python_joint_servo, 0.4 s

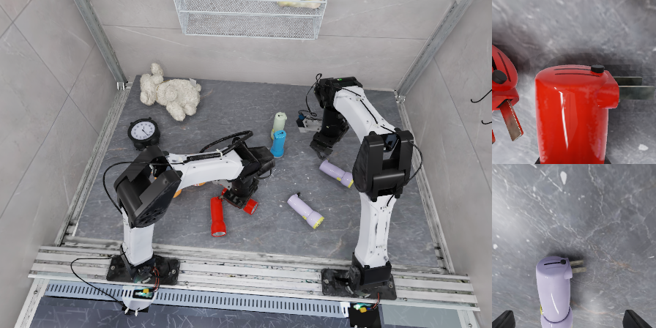R joints 13 127 113 -83 6 -43, 395 -233 87, -10 -14 -99, 83 -56 0, 78. L joints -51 112 77 -57 -1 -112, 223 39 25, -2 3 -100, 87 -49 -3, 36. Camera -113 8 840, 50 3 -87, 6 -100 1
right.servo_j([0.227, 2.214, 1.979, -1.453, 0.112, -0.752])
right.gripper.move(0.078)
left.servo_j([-0.882, 1.953, 1.336, -0.997, -0.024, -1.948])
left.gripper.move(0.036)

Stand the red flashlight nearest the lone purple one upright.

right.gripper.move(0.079)
left.servo_j([-0.871, 1.911, 1.465, -1.149, -0.028, -1.928])
left.gripper.move(0.000)
